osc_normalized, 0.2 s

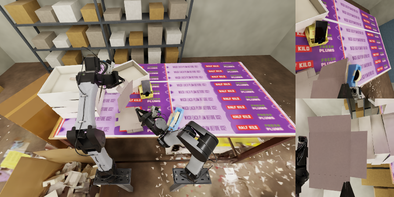R 314 82 237, 69 70 19, 1 25 -97, 0. L 424 160 383, 58 -60 -55, -18 -75 63, 1. Camera -125 6 860, 65 2 -76, 0 -100 -2

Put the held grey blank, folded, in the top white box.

[-0.002, 0.003, -0.002, 0.000, 0.000, 0.000, 1.00, 0.000, -0.001, -0.005, -0.007, -0.002, -0.006, 1.00]
